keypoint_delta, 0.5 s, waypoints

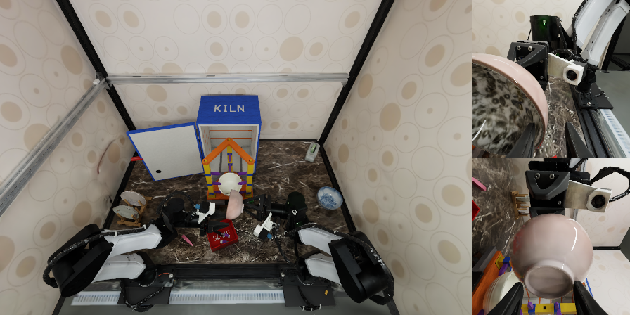R 37 706 349, -99 0 17, 0 -100 1, 50. L -41 713 294, 100 7 1, 1 -3 -100, 32. Camera 907, 0 77 64, 100 0 0

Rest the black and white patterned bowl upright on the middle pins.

R500500500500490500500510500 L519493505501495500499492509
